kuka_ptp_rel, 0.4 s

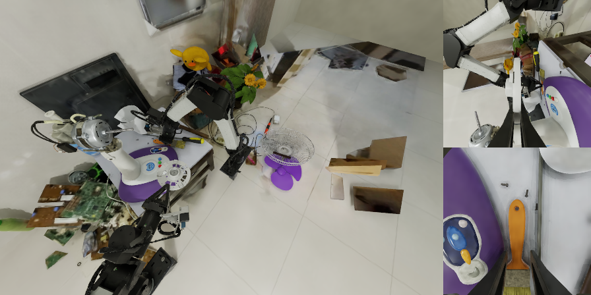R joints 19 107 63 -22 -4 -8, 385 -166 23, 35 19 -92, 47 -88 0, 36. L joints -70 46 13 24 -2 100, 112 16 189, 37 -92 -16, 11 21 -97, 9. Camera -120 0 700, 29 -40 -87, -81 -58 0

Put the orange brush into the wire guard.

R: PTP_REL {A1 0.06, A2 -0.10, A3 0.02, A4 -0.03, A5 0.14, A6 0.10}
R: GRIP(36.0)
L: GRIP(0.0)
